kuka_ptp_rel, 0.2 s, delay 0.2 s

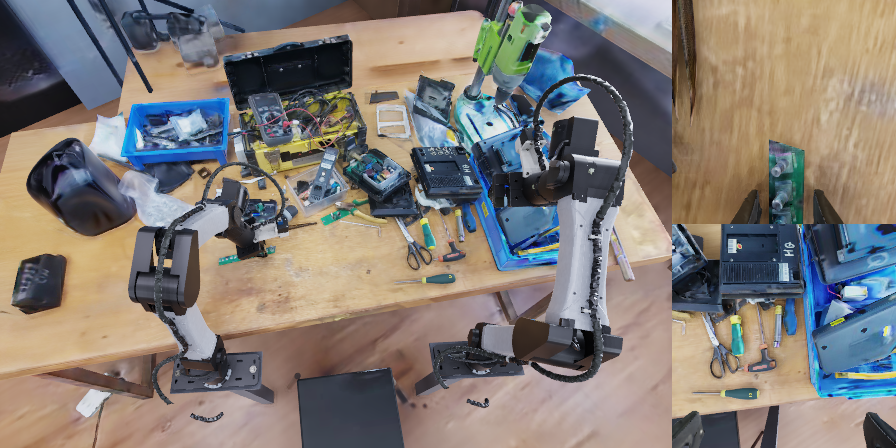R joints -14 77 97 -83 -7 -12, 274 -357 311, 47 1 -88, -1 -100 -1, 93. L joints -8 104 59 -40 18 69, 313 213 20, 5 -31 -95, -98 -20 2, 33. Camera -146 19 989, 48 -1 -88, -5 -100 -1

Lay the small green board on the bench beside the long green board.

L: PTP_REL {A1 -0.07, A2 -1.52, A3 1.94, A4 -3.43, A5 -0.01, A6 -0.09}
L: GRIP(33.0)
